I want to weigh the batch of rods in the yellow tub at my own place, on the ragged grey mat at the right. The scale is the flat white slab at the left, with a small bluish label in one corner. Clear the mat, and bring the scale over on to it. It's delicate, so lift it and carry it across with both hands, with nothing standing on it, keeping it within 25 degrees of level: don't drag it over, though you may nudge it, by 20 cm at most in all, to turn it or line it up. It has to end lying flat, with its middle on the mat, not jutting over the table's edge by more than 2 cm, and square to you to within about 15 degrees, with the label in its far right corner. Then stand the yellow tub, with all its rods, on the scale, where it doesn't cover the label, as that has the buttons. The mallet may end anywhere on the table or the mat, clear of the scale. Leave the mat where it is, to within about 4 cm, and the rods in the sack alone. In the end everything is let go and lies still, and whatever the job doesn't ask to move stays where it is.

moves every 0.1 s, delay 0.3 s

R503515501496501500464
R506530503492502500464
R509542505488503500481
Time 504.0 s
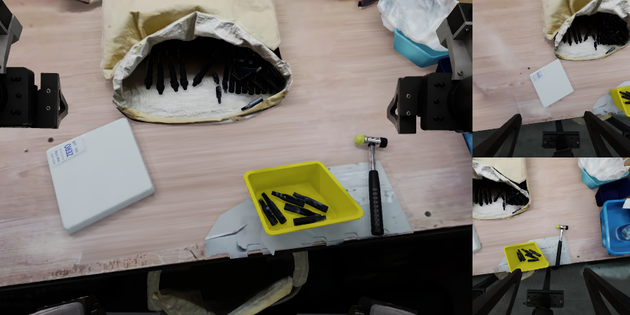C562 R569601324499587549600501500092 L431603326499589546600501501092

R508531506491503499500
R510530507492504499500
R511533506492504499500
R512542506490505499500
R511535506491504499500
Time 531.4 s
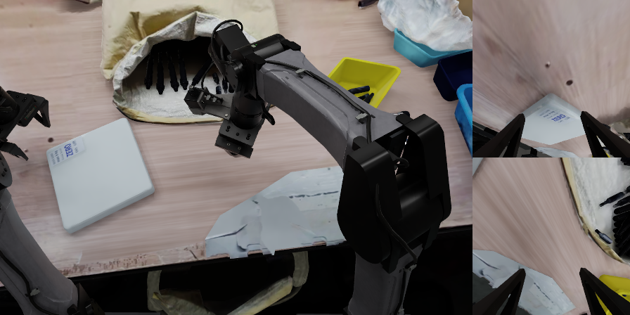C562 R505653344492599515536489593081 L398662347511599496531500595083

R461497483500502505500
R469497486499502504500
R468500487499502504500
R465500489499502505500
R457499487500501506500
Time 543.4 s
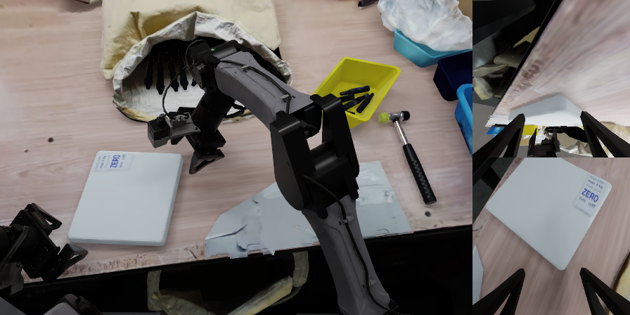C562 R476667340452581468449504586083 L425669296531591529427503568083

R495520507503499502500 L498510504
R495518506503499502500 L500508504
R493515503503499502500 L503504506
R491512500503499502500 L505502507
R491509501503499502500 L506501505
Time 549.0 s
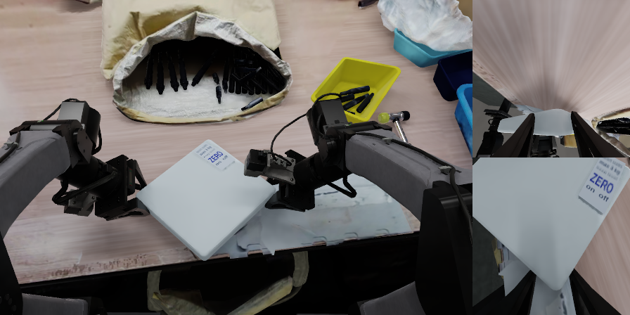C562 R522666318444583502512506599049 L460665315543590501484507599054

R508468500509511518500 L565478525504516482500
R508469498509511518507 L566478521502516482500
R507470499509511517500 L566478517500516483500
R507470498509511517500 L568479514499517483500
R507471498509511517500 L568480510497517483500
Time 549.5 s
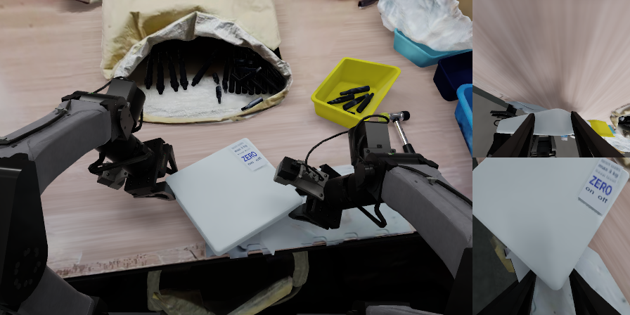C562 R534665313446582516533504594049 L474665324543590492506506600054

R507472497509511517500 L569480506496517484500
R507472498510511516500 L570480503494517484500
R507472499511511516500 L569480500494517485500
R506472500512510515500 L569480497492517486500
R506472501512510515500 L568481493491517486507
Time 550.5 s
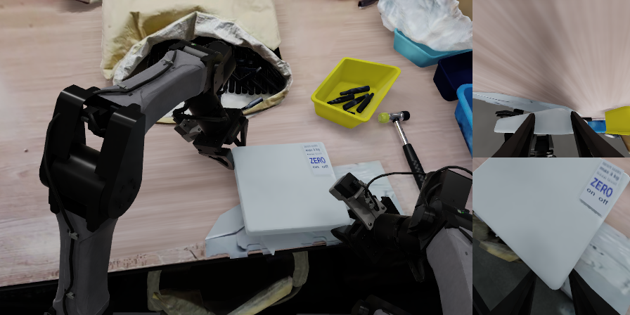C562 R556665303459582539571501571048 L507665340539589476547504588053

R495491515513500509507 L528501487495503492500
R496495517513498506500 L521507488496501494500
R500499519512499504500 L518513490498501496500
R506500520512500502500 L514515492500501497507
R510501522512500500507 L509517494501501499500
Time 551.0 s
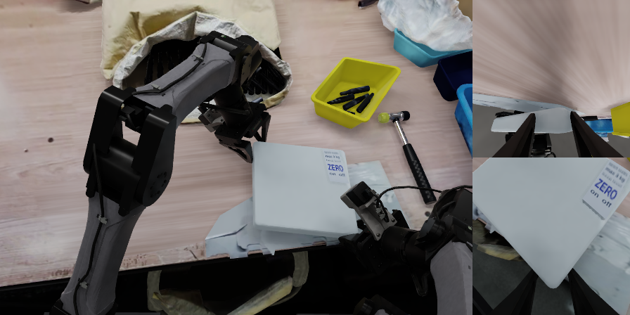C562 R559667299462583542577504563047 L515667344538589473555502583052

R514500522511501498500 L505515495502501501500
R516500521509502497500 L503512497504501503500
R517495517508503496537 L501505495502501503532
R518492516507503496537 L498503495501501504532
R519487512507503496520 L494498501504500508518
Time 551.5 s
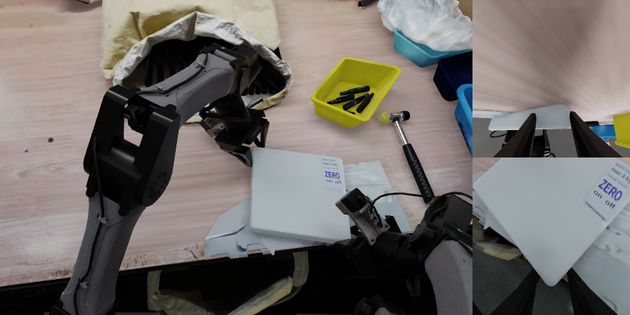C562 R558673299460583540576506564045 L515672344538589475555500583051

R521484508506503497500 L485494510507498511500
R521472507506503497500 L483483512511498517500
R520461507505503497500 L481471514515498522500
R516465507505503498500 L483472514514498520500
R512475505504503499500 L481478512511497516500
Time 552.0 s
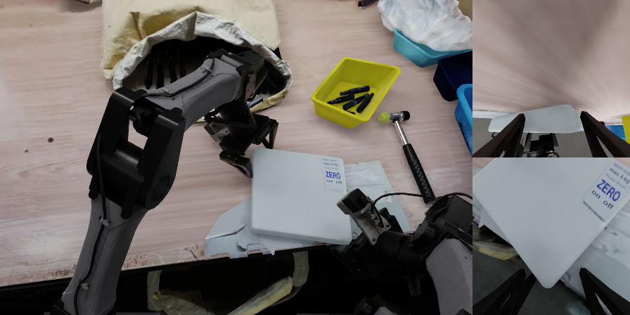C562 R560673299461582541576504565081 L517673341536589473558501582082

R509486502502504501500 L478485510508496513500
R509488504502504500500 L478487511508496511500
R511488506503504499500 L481486512508496509500
R512488506503504499500 L482486513508497508500
R511489507503503499500 L484487511507497507500
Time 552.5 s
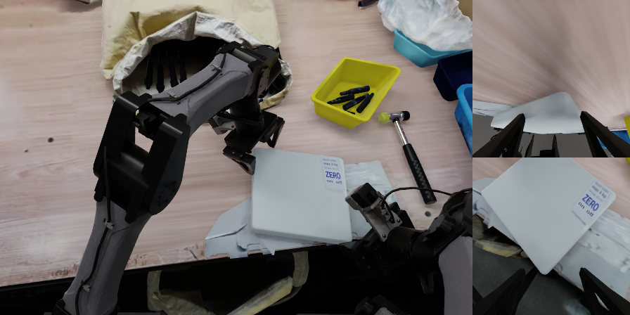C562 R562667300461582542575502566081 L518670341526594478559503581083

R507492505503502499500 L488491510506498506500
R502496502 L490496509505499505500
L493501507503499504500
L495503504
L498502502
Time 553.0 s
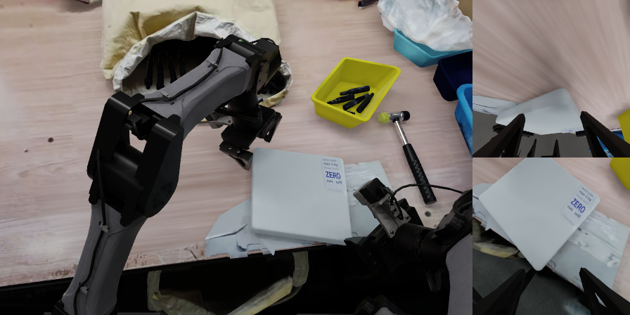C562 R564664301463581545577500563081 L515666343522596483557501582083

hold
L501502500
L501501500
L501501500
L501501500
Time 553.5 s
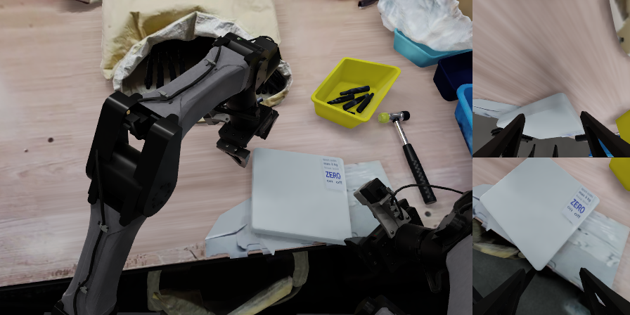C562 R564664301463581545578500563081 L514666344519597485556501583083

hold
L501502500
L501501500
L501501500
L501501500
R500487512498499497500 L496485498501503500500
R499474523496497494500 L490468496503506501500
R499473536494496490495 L482463493505509502500
R500484538490498489495 L476463491507513503500
R501498537487500488494 L471467489509515504500
R506503529490503489494 L474482488506513505500
R509501533493503486494 L473490487504514506500
R510500539494501484494 L474492489505515505500
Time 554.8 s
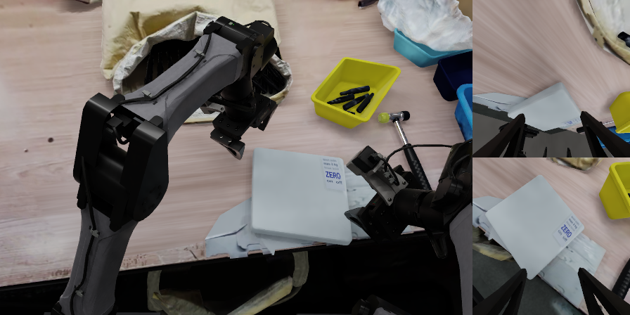C562 R561653312464584541570495571076 L511655344519598490561496579083

R508499548494499482494 L471489488506517505500
R508501539496500485494 L476488490506514504500
R509502537496500484494 L477485492508514503500
R508503539496499483494 L476487491508515504500
R506503547496497482494 L473489491508517504500
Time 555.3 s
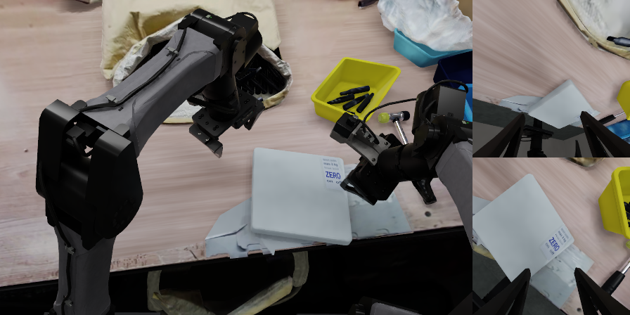C562 R560652326473591530565494576065 L502648340515599495572493569083

R505505535496498484494 L478491495508514503500
R506507531495498484494 L479491496508515502500
R506507533494497483494 L478491496509516502500
R504507541494496481494 L476490496510517502500
R504509532495497483494 L482492499510514501500
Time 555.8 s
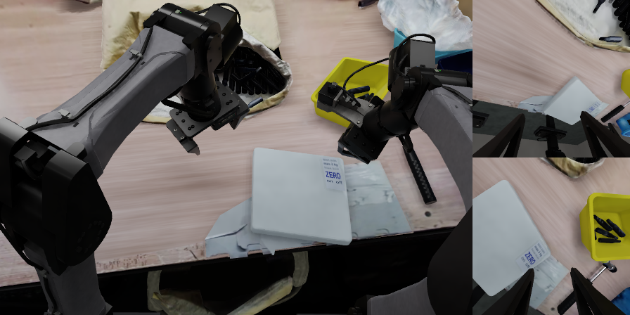C562 R560650342485595529559485580054 L493641337513599501581489558083

R505510529495496482494 L483491500511515500500
R506510531495495481500 L482492500511516500500
R505509541495493480500 L478491499512518500500
R504511528495494483500 L485493502510515500500
R505512511495496487500 L482490500512518499500
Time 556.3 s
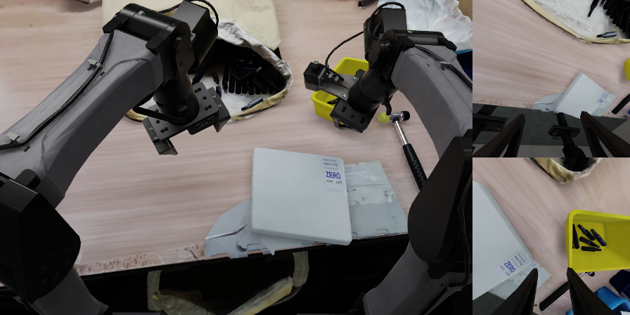C562 R560649357497597526552480583043 L485636333514599506588485545083

R507511497495499490500 L478489498513521499500
R506510498496499492500 L482493499511518499500
R505509501497500493500 L483489500512519497500
R504509502498500493500 L487491500511520496500
R503508502498500494500 L487494498510520496500
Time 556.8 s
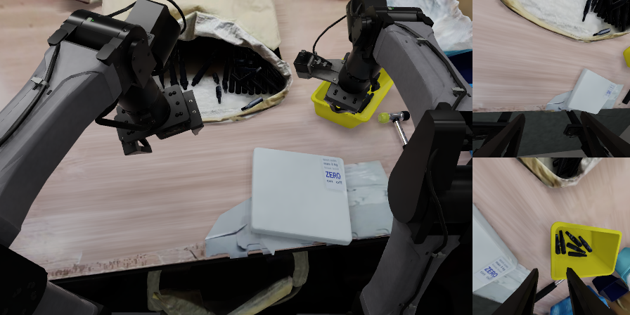C562 R559649365505597524545477586043 L475631330515598514594481529083

R501507501499500496500 L494496500508516496500
R501503501 L499496501508516496500
R502501501 L500498501506515495500
R501501501 L498499501506513495500
L499498500506512495500
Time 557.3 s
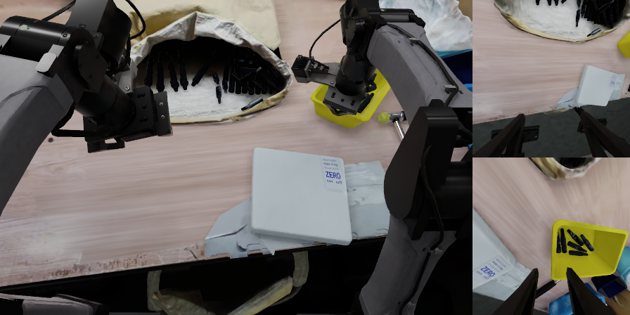C562 R560651365510597521543477587043 L466626328519596521597478513083

L501498499506512496500
L501498499505511496500
L501499499505511496500
L501500499504510496500
L503502499503509496500
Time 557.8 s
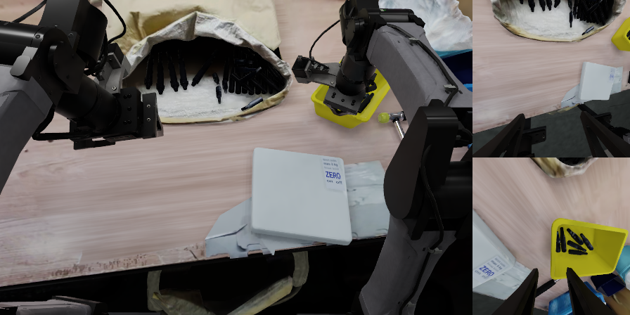C562 R560651365511597521543476587043 L463624328523595523597476503083

L506503499502507496500
L507504499501506496500
L507504499501505497500
L507504499501505497500
L507504499501504497500
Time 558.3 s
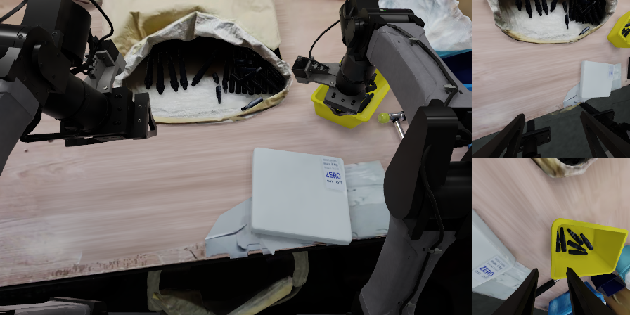C562 R560651365511597521543476587043 L461623328526593525597474496083

L506502500501504497500
L505500502502502498500
L503498504503502499500
L502499504
L501499504
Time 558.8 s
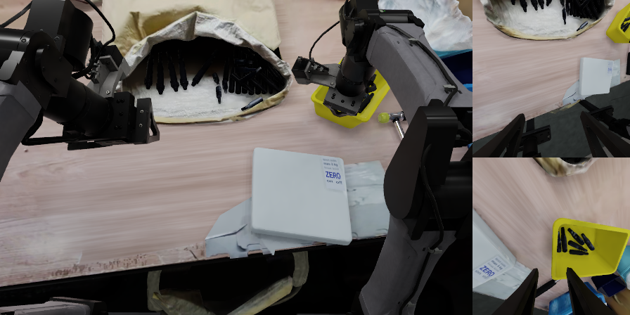C562 R560652365511597521543477587043 L462624326528593523596472494083

L501500503
hold
hold
hold
hold
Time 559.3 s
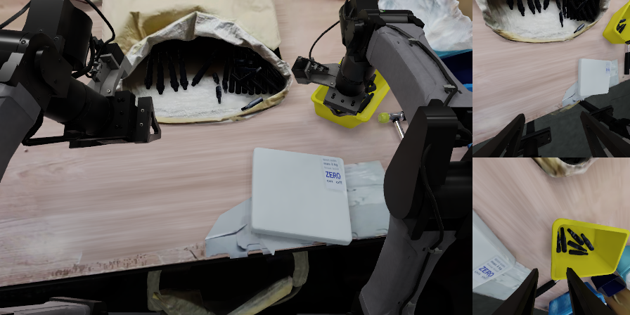C562 R560652365511597521543476587043 L463623327529592525596472492083

hold
R505498499500501500500
R510497497500503500500
R510510500
R510522503
R509530507
R507533511
R506530512
R506524510
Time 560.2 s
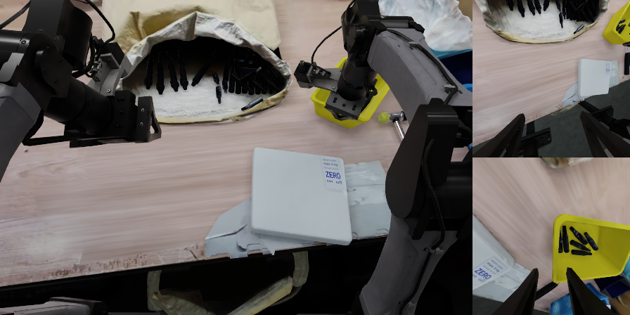C562 R562655364511597520544477587043 L463623328529592525596472492083

R505513508502500500460
R504507506501500500460
R503504504501500500480
R502504502500499500492
R502504502500499500492
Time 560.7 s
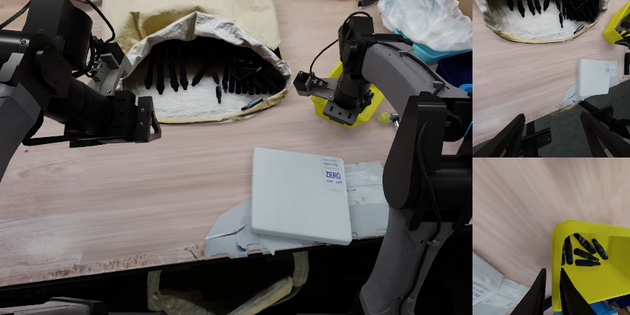C562 R564664367512597521546476586014 L463623328529592525596472492083

R502504502500499500492
R502494502
R502484502
R502466501
R502447502
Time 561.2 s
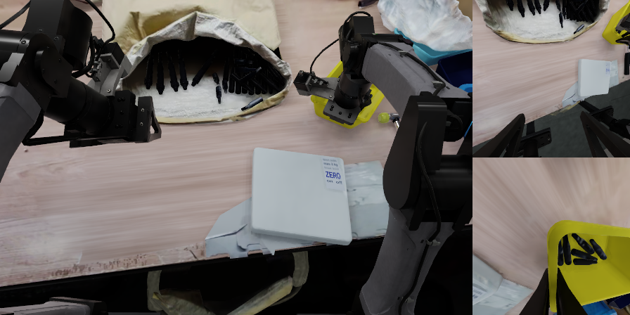C562 R564664367512597521545476586008 L463623328529592525596472492083

R501450502
R500462501
R499479495
R499483493
R500483497
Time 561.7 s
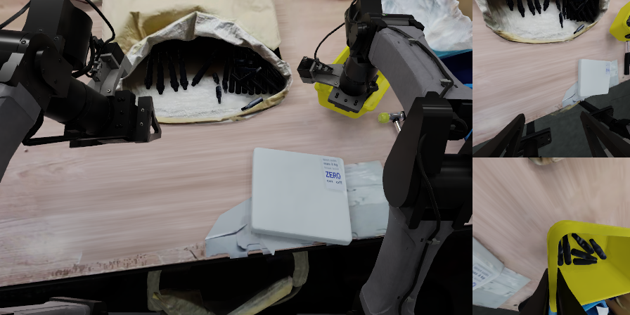C562 R564656369512597522545475586008 L463623328529592525596472492083

R499482501
R500482502
R499484503
R499488502
R499490501
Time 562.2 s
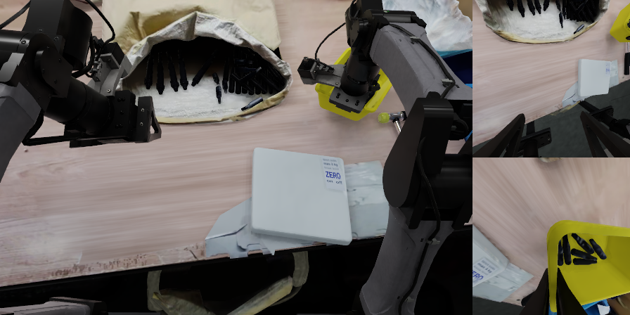C562 R564655367512598518545478587008 L463623328529592525596472492083

R499491501
R500492501
R499492501
R500494501
R500497501
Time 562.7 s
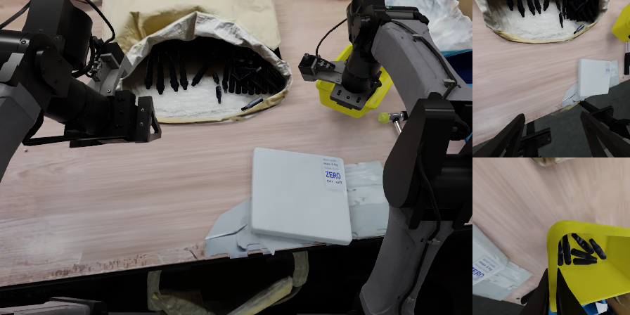C562 R564653367512597519545478587008 L463623328529592525596472492083

hold
hold
hold
hold
hold
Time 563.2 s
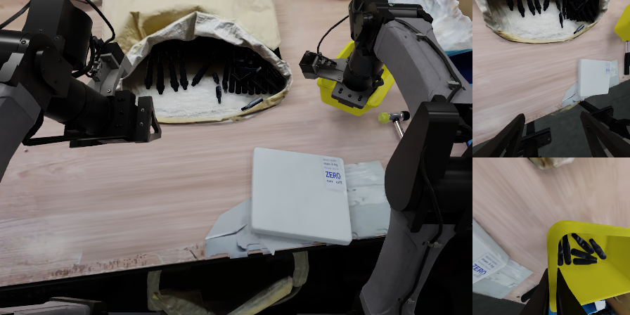C562 R564651367512597521545476586008 L463623328529592525596472492083

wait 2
R493500488500497500492
R485500475500494500492
R480500464500491500492
R476499462500489500492
R471500466502487500492
R470503466502487500492
R471505464501487500492
R473505464501487500492
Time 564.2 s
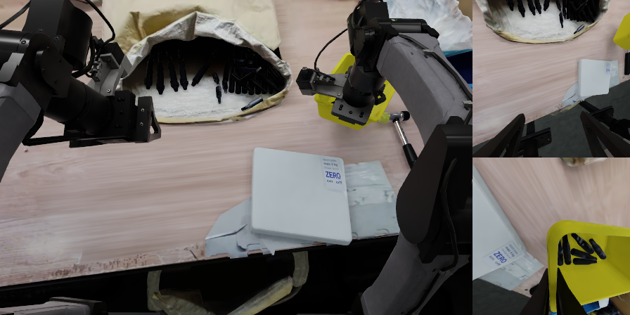C562 R561649355510597520539478589008 L463623328529592525596472492083

R473505465501488500492
R474507465501488500492
R473508464500488501492
R474509463500488501492
R474509462500488500492
